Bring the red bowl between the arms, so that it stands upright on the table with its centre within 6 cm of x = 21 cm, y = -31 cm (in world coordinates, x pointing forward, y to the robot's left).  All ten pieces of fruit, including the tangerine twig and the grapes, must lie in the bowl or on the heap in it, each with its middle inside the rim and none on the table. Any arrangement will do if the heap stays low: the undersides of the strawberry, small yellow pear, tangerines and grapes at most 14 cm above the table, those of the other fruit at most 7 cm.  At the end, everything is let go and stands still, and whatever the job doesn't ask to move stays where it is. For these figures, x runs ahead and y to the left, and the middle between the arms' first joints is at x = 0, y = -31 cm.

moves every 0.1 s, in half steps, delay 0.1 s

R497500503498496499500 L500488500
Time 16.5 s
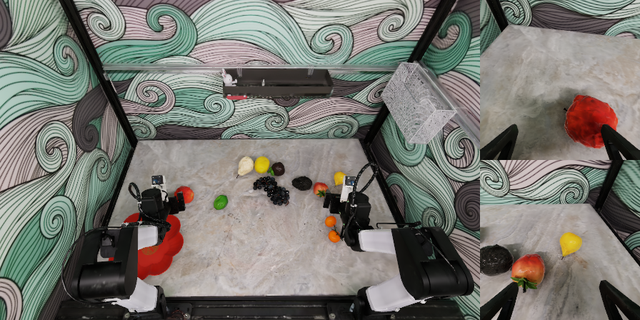C550 R591697375517539591599493485094 L428702377498551586599493507094

R494500504496492498500 L500476500
R484502511489482495500 L504454491494498504500
R477498518485474494500 L508430486492498509500
R473492527482466490500 L514432473481494518500
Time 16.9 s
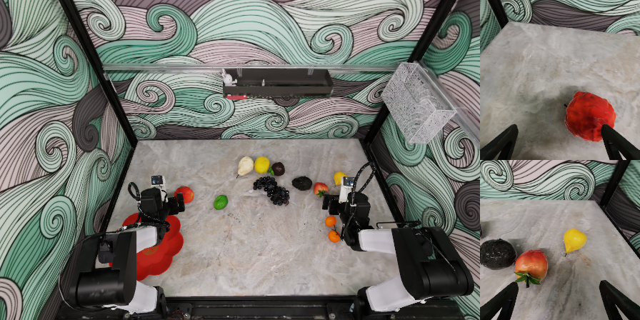C550 R589699375512543590599492490094 L428699376497554584599493508094

R469490530481460489500 L523454458471494522500
R466496527477454488500 L524494436456490526500
R463502521473452488500 L516516424450488530500
R462510518470452489500 L511522420449484532500
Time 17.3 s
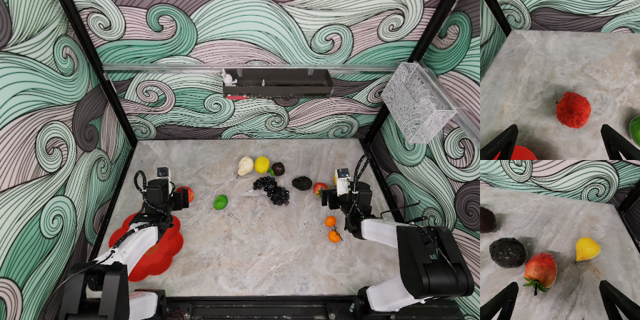C550 R585696381499550587599487508094 L434690372492561579600503507094

R459518515468452488500 L509516419453482532500
R460524511468452488500 L507512420455482533500
R461522509468452488500 L504508421457482534500
R463520510467452490500 L503510423457480534500
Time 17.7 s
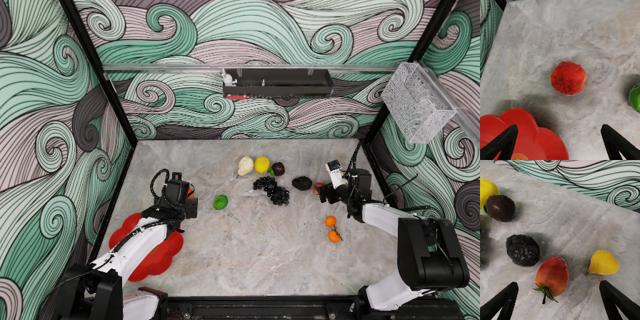C550 R580697385484561578594484532094 L440692361481575563598519507094

R463516510467450490500 L501516422456480535500
R463516505467450490500 L502518420456480535500
R462518501467450490500 L501514418458482536500
R464520497465452489500 L500510419460482537500
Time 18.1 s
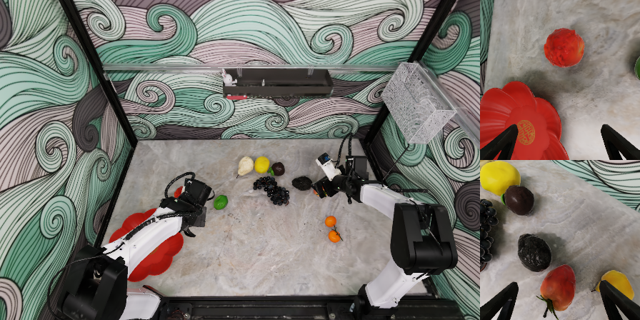C550 R575697390472571564583485554094 L445695352468583545594533505094

R462520497465452491500 L500508419460482537500
R461518494466452492500 L498508425462484538500
R464518488468456493500 L496504430467484536500
R465516480471462496500 L492498440473486532500
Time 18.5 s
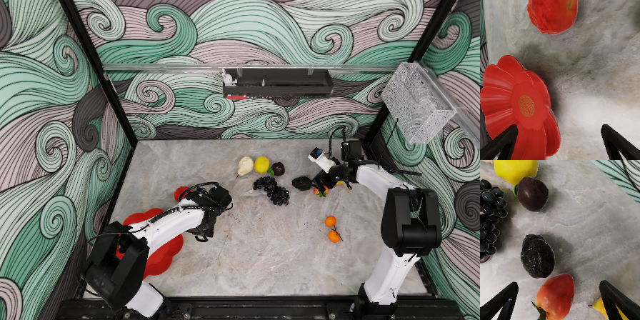C550 R572698395465580548570488571094 L450699342455585527589546501094

R468516477473468497500 L489494449477488527500
R473512477477472498500 L491492457479490523500
R475510482480476500500 L491492461480492520500
R479508484482478501500 L492494464481494518500
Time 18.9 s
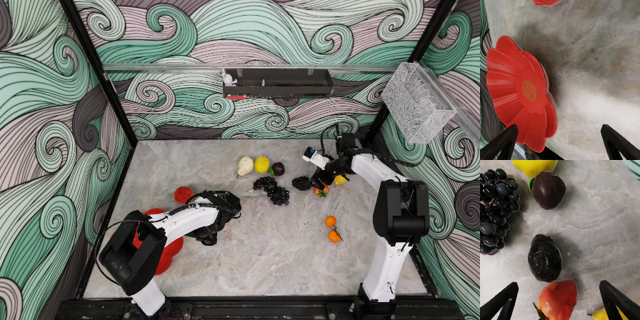C550 R569699395462585536559492581094 L452701337446583517584555499094

R480508485482482501500 L493494466481494518500
R482508486486486503500 L492492473485496515500
R480508485486486503500 L492492473485496515500
R480506485486484503500 L493492471485496515500
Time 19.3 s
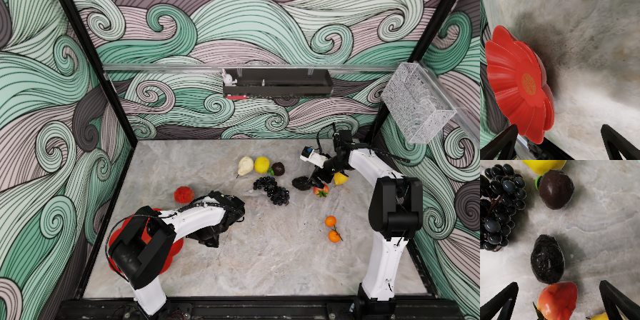C550 R568700395462588529553495585094 L453702334443581512582558497094

R481504489488486501500 L492490473485496515500
R484504486490490502500 L491490476487498514500
R486506483489492504500 L487488481491498511500
R489504486491494505500 L488486484491498511500
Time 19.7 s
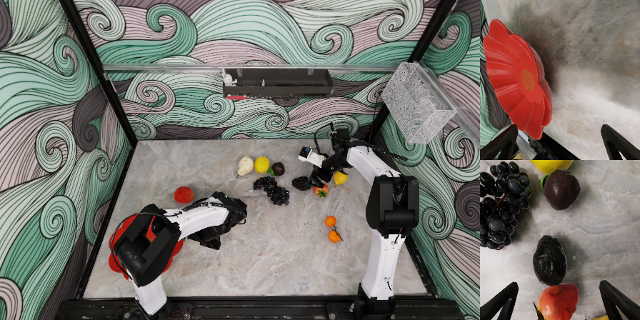C550 R566700395461589526550497587094 L453703332441581509581559496094

R490504489494496504500 L488486484491498511500
R489504491494496504500 L488486484491498511500
R489504491494496504500 L487486485493498512500
R489504491494496504500 L487488485493500512500
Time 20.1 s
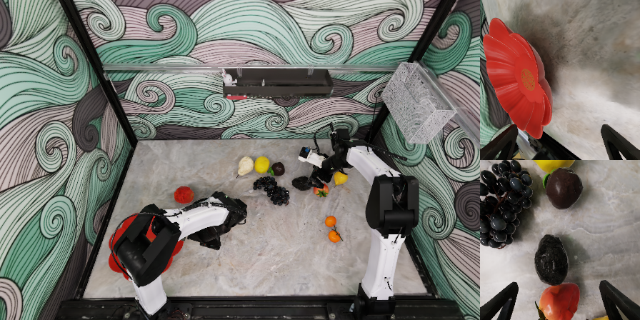C550 R566700395461589525549497587094 L453702332441580509581559497094

R489504491494496504500 L487488485491500511500
R489504491494496504500 L487488485491500511500
R491502492494496504500 L487488485491500511500
R492500494 L487488485491500511500
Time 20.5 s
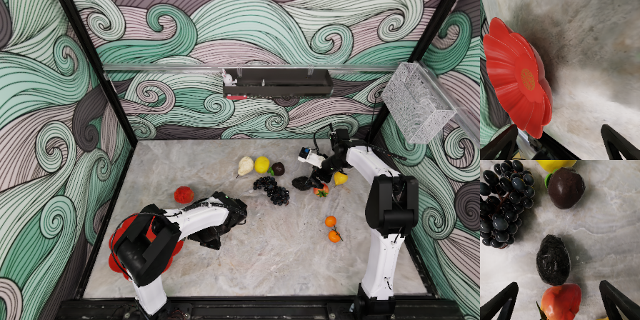C550 R566700394461589523548499587094 L453702332441580509581559497094

R495500496 L487488485491500511500
L487488485491500511500
L489488486493500510500
L491490490495500507500
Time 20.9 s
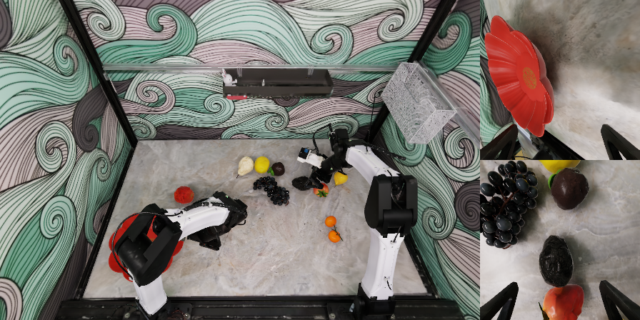C550 R565700394460589522548500588094 L453702331440579507579561496094

L492492494
L495494498
L495494498
L496494498
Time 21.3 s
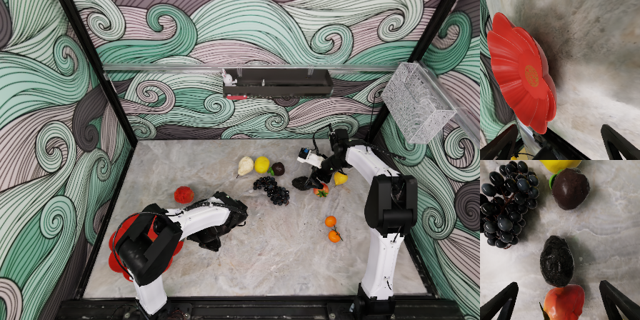C550 R565700394459589522548500588094 L452701330439579506578562495094

L496496498
L496496498
L496496498
L496496498
L496496498
L496496498
L496496498
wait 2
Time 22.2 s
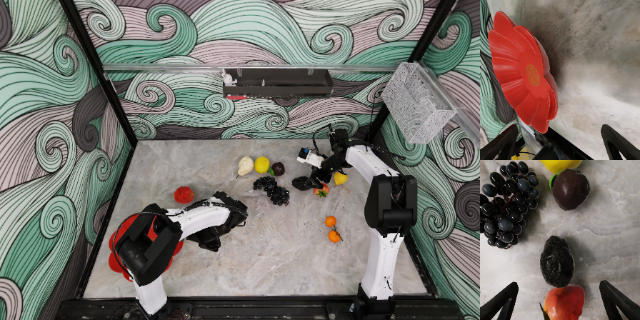C550 R565700394459589521547501588094 L452701330438578506578562494094

hold
R499506502500500500489 L499498502502500501460
R497510501500500500489 L499498502502500501460
R491526505500500500494 L495504502502500501462
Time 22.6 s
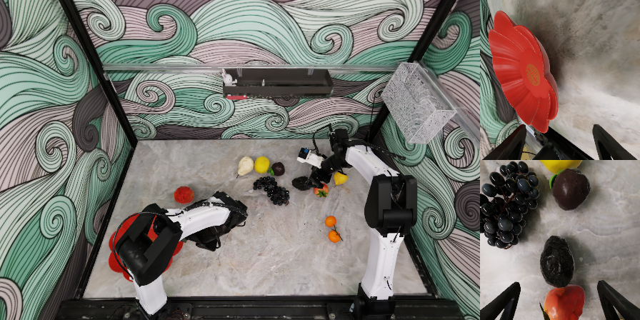C550 R565701394459589521547501588086 L452701330438578505578562494065

R488538508 L488510501502500501481
R485552509 L475528502502500501490
R485560504 L466540503
R490552502 L465540504
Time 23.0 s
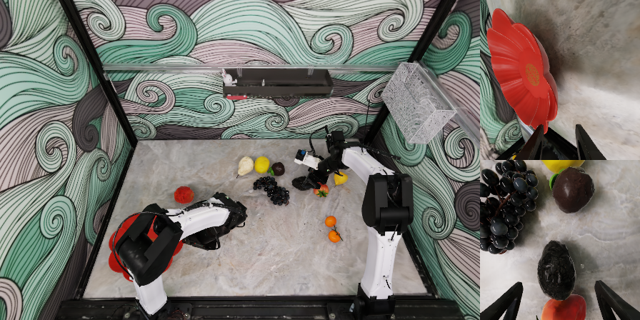C550 R563705395459589521546500589083 L450703329437578505578563494037

R494542504 L473534512505504498500
R495532507502506501500 L480530515505506498500
R498528505500506500500 L478526515505506498500
R497528501500506500500 L481524513505506498500
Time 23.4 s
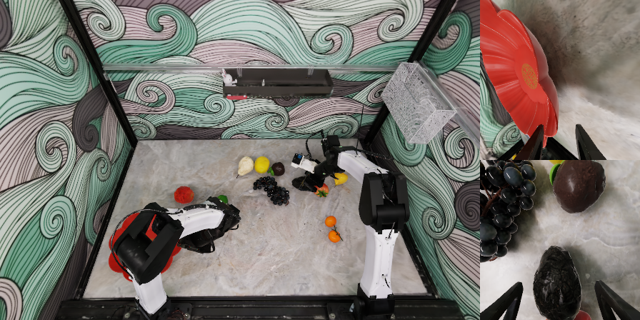C550 R561710396458588521545500589083 L446708329437577503577563494037

R498528499498506499500 L482520512505506498500
R499526497498506499500 L486516511505504498500
R501524498498506499500 L484516511505504498500
R501526498496506498500 L484516511504504500500
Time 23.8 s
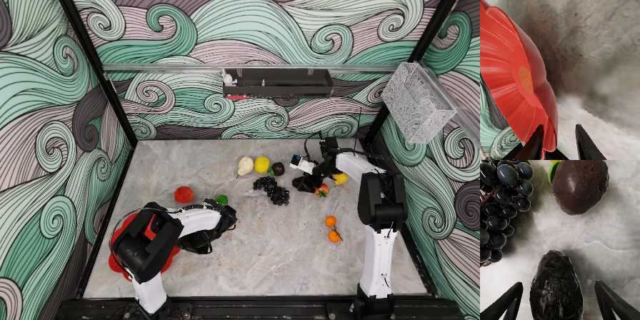C550 R560712396458588522545499589083 L444711329437578504578563494037

R502526496496506498500 L483516508504504500500
R502524495496506498500 L488510508504504500500
R504518495496506498500 L490508507
R504514495496506498500 L492504508
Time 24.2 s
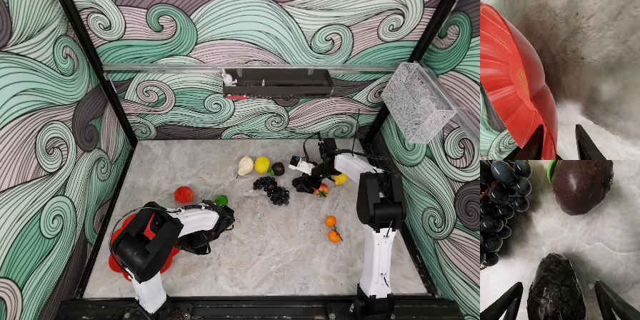C550 R559714397458588522545499589083 L443712330438578504578563494037

R505514493496506498500 L490504507
R505514493496506498500 L491504505
R504514495496506498500 L491504505
R505514493496506498500 L491502505
R504514495496506498500 L491502505
R504514495 L491502505
R505514493 L491502505
R506514496 L491502505
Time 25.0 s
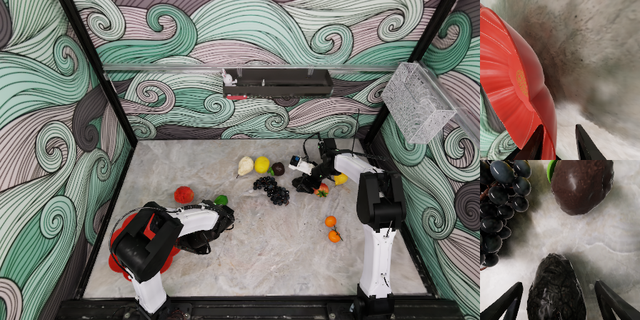C550 R559714397458588522546500589083 L443712330438578505578562494037

R505512493 L492502503
R505514493 L497500503
R507512494
R506512496
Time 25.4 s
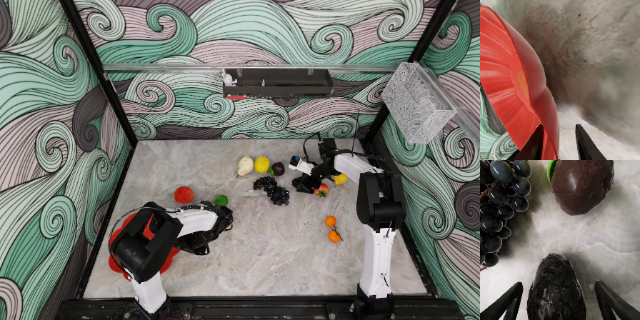C550 R559714397458588522546500589083 L442713330437578505577563493037

R506512496
R506512496
R506512496
R507512494
R506512496
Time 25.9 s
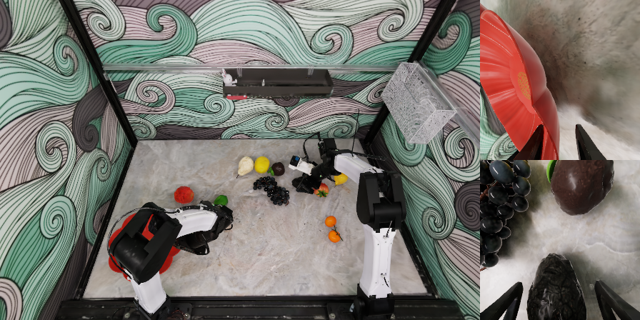C550 R559714397458588522546500589083 L442713331438578506578563494037

R504512495
R506508496
R506508496
R506508496
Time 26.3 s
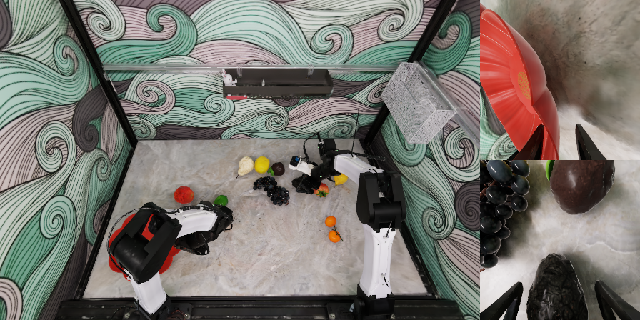C550 R559715396458588522547500588083 L442713331438578506578563494037

R506508496
R506508496499502497460 L500500500500500500464
R506508496499502497460 L500500500500500500464
R504508495499502497460 L500500500500500500486
R505508498499502497460
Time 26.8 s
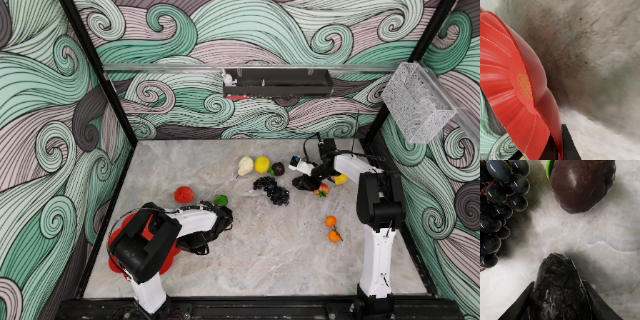C550 R559715396458588522547500588051 L442712331437577507577563493006

R505506498499502497460
R505506498499502497460
R505506498
R505506498
R505506498
R505502498 L502488501
R503496497 L502476501
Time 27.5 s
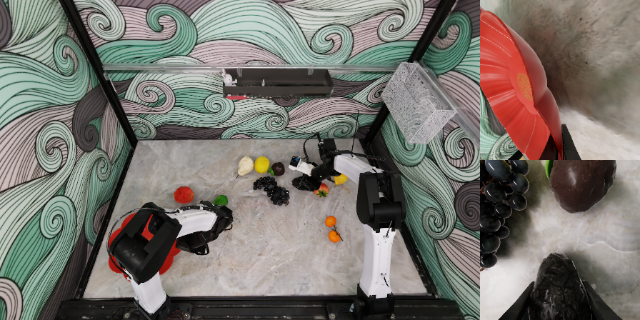C550 R559715396459588522547500588051 L442712331437577507577563493006

R503484497 L502448490501508498496
R502472496 L501422483500518500496
R502470496 L497428481498518504496
R501456498 L505428469494528508496
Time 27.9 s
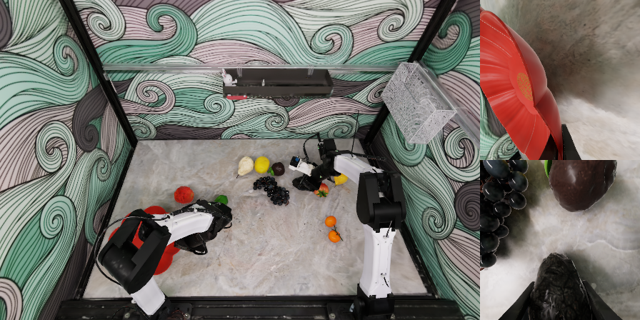C550 R560715396459589521547501588051 L443707330441580511580560494006

R500442500 L511428461491538511496
R499442502 L510438467493534512496
R497432501506500501490 L519440467495536511496
R494424499508500501490 L529446463494540513496
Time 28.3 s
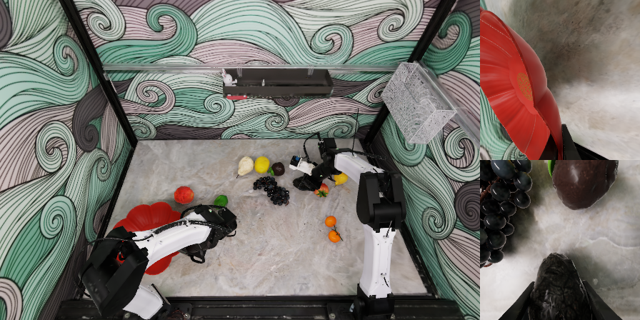C550 R560714395460590519548503588051 L446698325444580520578559481006

R491412496508500501490 L544452458497548512496
R488400497510500502490 L553458458500550511496
R485398495512500503490 L550470461500548509496
R483402488510500502490 L549478463500546509496
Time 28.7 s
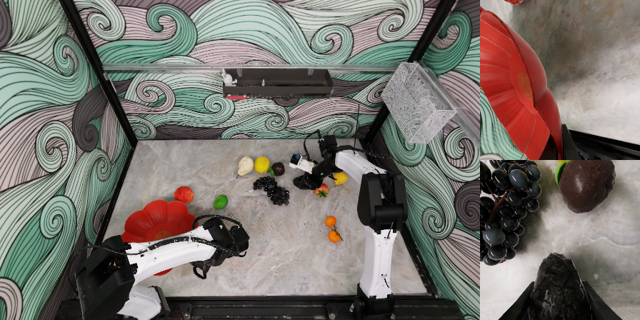C550 R559709394460590518548504588051 L455694318449580533569560460006

R479408482508500501490 L548484466501546507496
R478414480508500501490 L549490469502546505496
R477416477508500501490 L548494471502548505496
R477418477508500501490 L550498476505548504496
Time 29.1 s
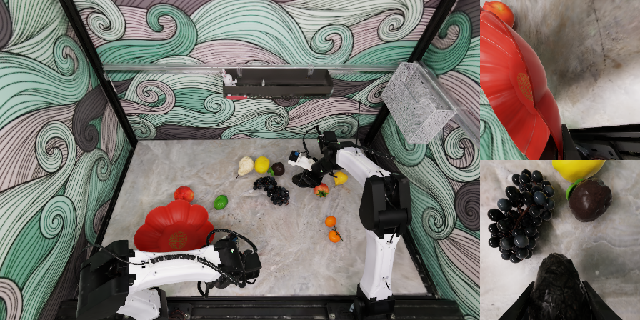C550 R556701391459590518547504588051 L464694312459579544556561444006

R477424472508500501490 L550502480505550504496
R477432468506502501490 L548504484507552505496
R477438464506502501490 L547506488507554505496
R477442462 L548506490509554504496
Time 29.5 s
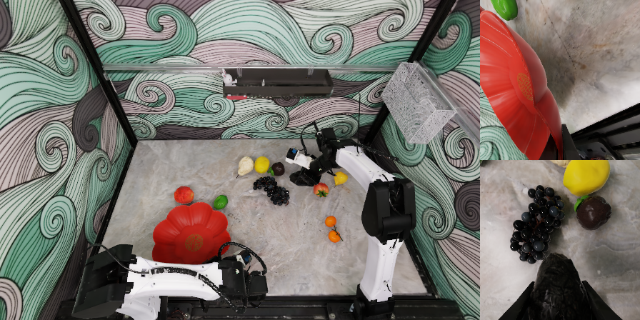C550 R552694388459589520547502588051 L471695306471580552541560431006

R479444463 L550504496509556504496
R482446466 L551502498510556502496
R486452472 L554500502511556500496
R492458479 L556502503509558500496
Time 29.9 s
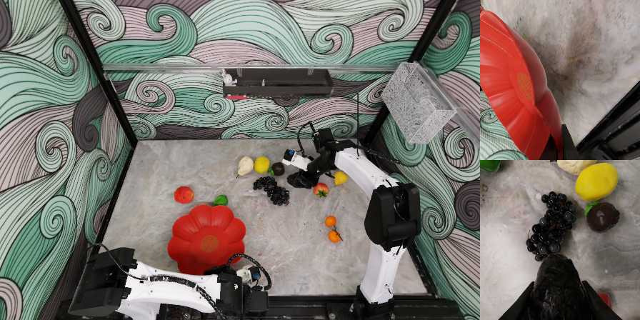C550 R548691383460589520547502588051 L478698304485580558521560423006

R495464487 L559502506510558498496
R500468489 L560502507510558498496
R501468492 L563504510512560499496
R501468492 L565506511512560497496
